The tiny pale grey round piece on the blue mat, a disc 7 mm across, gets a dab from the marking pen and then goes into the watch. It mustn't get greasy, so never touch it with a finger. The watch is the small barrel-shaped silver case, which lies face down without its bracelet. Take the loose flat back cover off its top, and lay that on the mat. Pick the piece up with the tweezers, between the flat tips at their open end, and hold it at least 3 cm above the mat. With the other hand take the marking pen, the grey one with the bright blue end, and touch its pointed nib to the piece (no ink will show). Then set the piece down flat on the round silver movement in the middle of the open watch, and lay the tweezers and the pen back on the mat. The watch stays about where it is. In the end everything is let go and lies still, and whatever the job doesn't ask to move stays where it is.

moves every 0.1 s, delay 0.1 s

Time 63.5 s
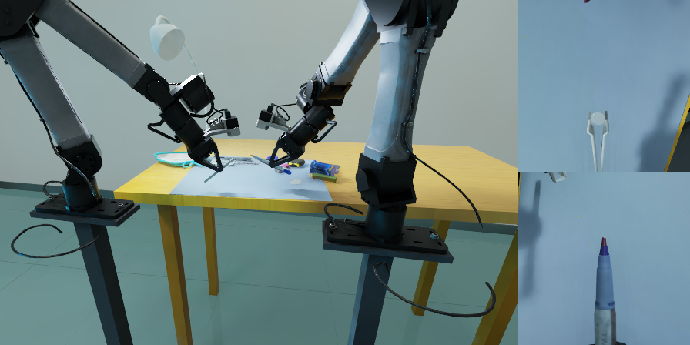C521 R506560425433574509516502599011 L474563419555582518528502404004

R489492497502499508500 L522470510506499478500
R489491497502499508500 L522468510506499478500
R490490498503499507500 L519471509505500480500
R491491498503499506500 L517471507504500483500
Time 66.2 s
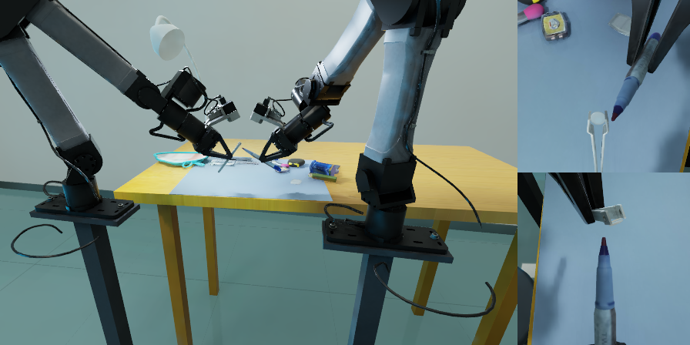C521 R500556423426567510514501599011 L481555423572565523530501405004

R501499503
R502502500
R502503499
R502502499
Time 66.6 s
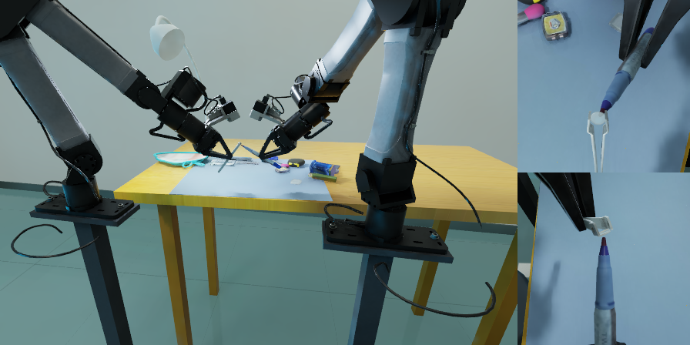C521 R500555424427568511515500599011 L481555423572565524530501405004

hold
hold
hold
hold
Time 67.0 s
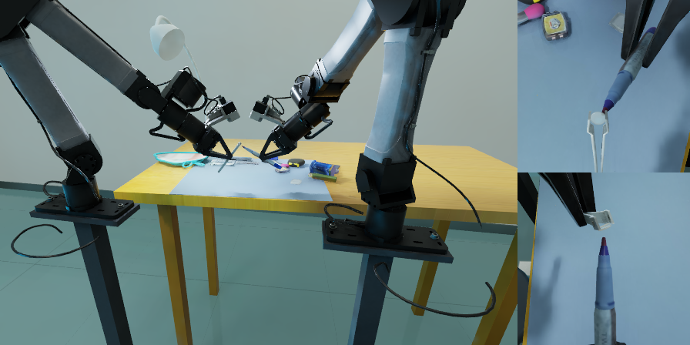C521 R500555424428568511515501599011 L481555423572565524530501405004

R499499501
R498498501
R497497500
R496496500
R497497500
R498497501
R499497501
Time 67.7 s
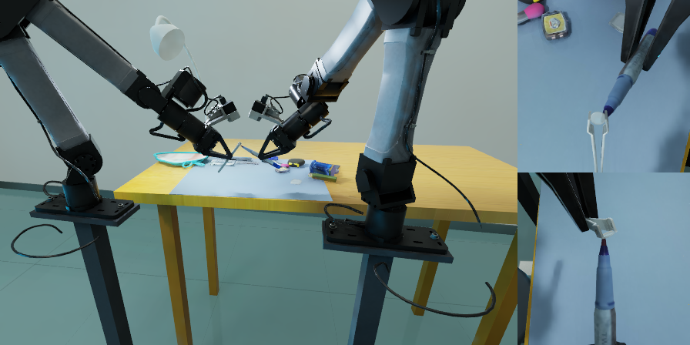C521 R499555424428568510515501599011 L481555423572565524530501405004

R499498501
R499498500
R499498500
R499498500
R499498500
R499498500
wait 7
R503500501
R508502501
R516505498
R522507493
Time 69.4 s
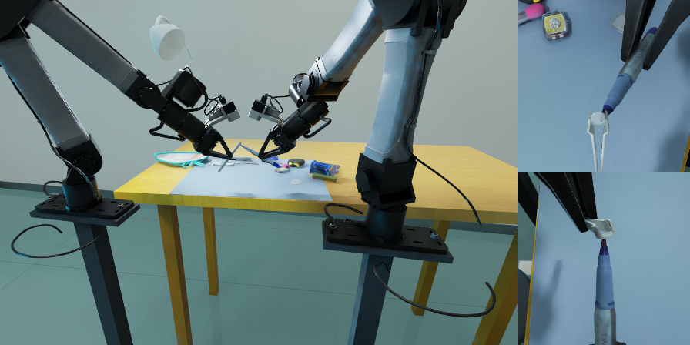C521 R500554424428569511516500599011 L481555423572565524530501405004

R525510487498504499500 L503502508
R524514479496508496500 L507503517499500502500
R520516477494512494500 L510503523498498506500
R518517483493517491500 L511500526497498509500
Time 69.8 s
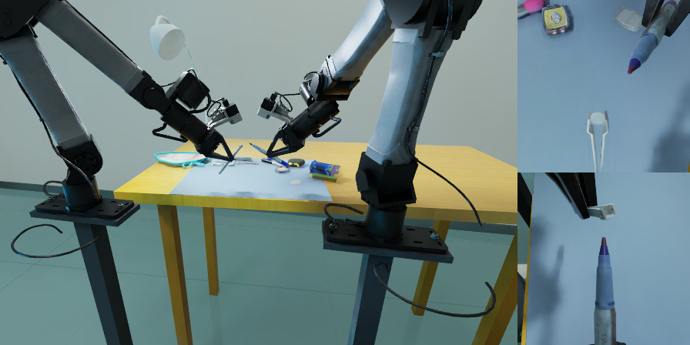C521 R505553422428568516520497598011 L482557425570568524532501405004

R518519487492522489500 L510502523496498513500
R519521488491525488500 L507508523494497518500
R520521489491527488500 L504515521492496522500
R522520492491529488500 L501518520492495523500
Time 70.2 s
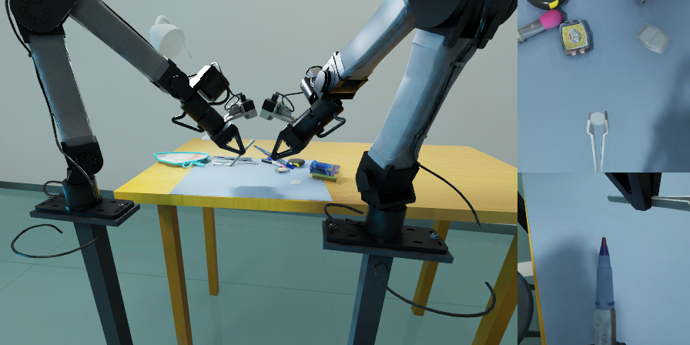C521 R508553418437573525536499593011 L490555433562575522534500406004

R523520491491531487500 L499520518491495524500
R525521490489532487500 L498521516490495525500
R527523488488533487500 L500522513490494525500
R528524488487533487500 L500522510489494525500
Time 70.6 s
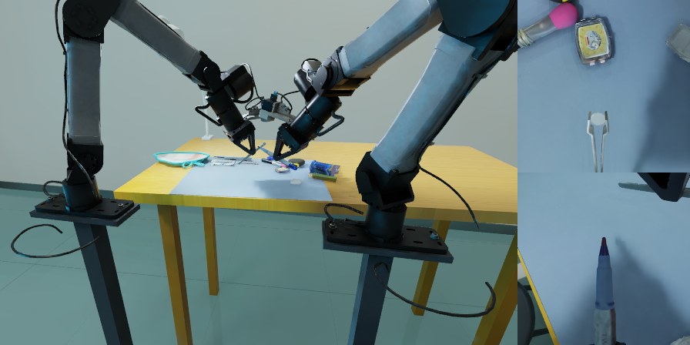C521 R510553416449579535556500583011 L496558441546587519537500407004

R529524487487533487500 L499524505488493526500
R530523487487533487500 L499524502487493526500
R530519488488533487500 L499525497487493526500
R528515490489531488500 L497524493487493525500
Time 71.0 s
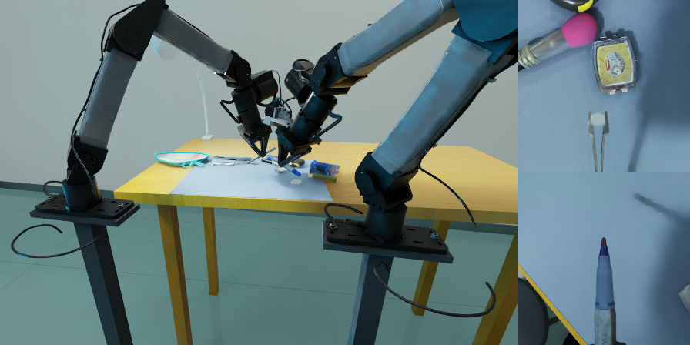C521 R514556411465586536576504565011 L504562447528595514542501409004

R524511495493526490500 L490520490489494522500
R522508498494523491500 L487518489489495520500
R520509497494521491500 L485515489490495519500
R519509497494519491500 L488514491491496517500
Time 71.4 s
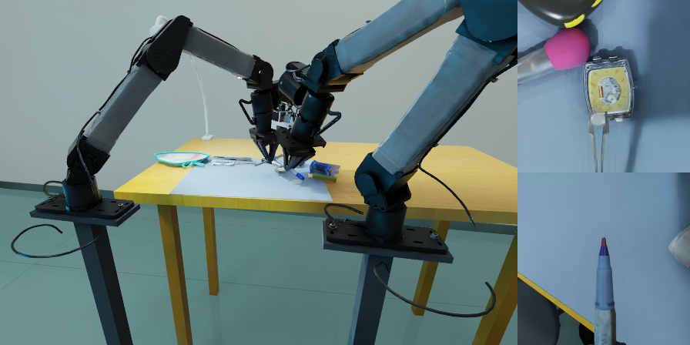C521 R517557408476591535588505547011 L509566447515599508545500411004

R517510497495515492500 L485514490492496516500
R517510498496513492500 L484514489492497515500
R516510498496511492500 L485513490493497514500
R515509498497510492500 L488513491494497513500
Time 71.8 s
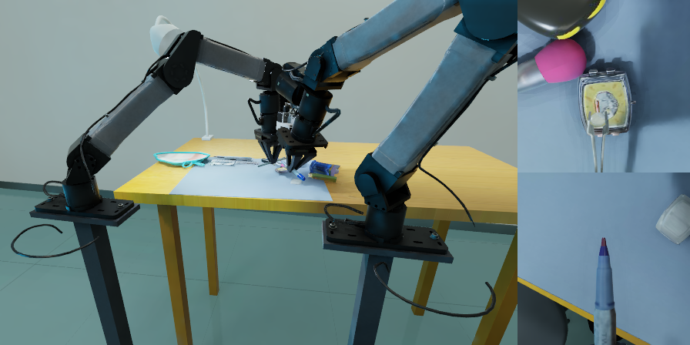C521 R519558407482593533593505536011 L511567447507600504547500412004

R515509498497510492500 L489514490494498513500
R514508499497508492500 L486513490494498512500
R514508501498506492500 L483512490494498511500
R513508502499505493500 L481510491495498510500
